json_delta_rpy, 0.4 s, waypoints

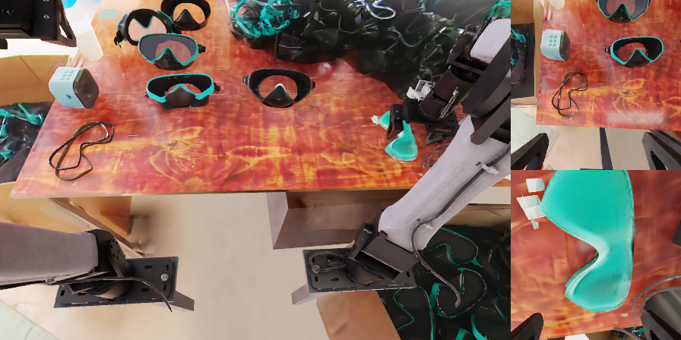R 287 -415 59, 1 0 -100, -20 -98 0, 92. L 281 282 319, 48 1 -88, 3 -100 0, 92. Camera -85 -3 555, 51 -6 -86, -6 -100 3

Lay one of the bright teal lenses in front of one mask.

{"right": {"position": {"x": -3.5, "y": 2.8, "z": 0.1}, "rotation": {"roll": 0.5, "pitch": 0.8, "yaw": 0.6}}}
